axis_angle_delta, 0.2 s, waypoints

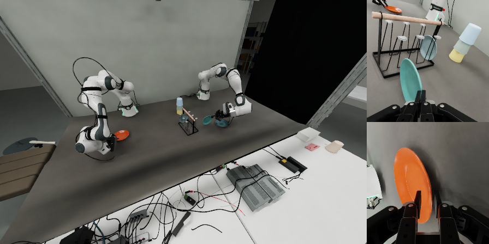R 427 -660 27, -68 39 -62, 53 -32 -79, 23. L 582 265 134, -59 -65 -48, -81 48 34, 4. Camera 1357 -377 828, -73 30 -62, 39 92 0

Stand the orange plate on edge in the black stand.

right gripper: 2.3
left position: 0.7 -3.1 -0.3; rotation: -1.00 0.08 0.01 3.8; gripper: 0.0
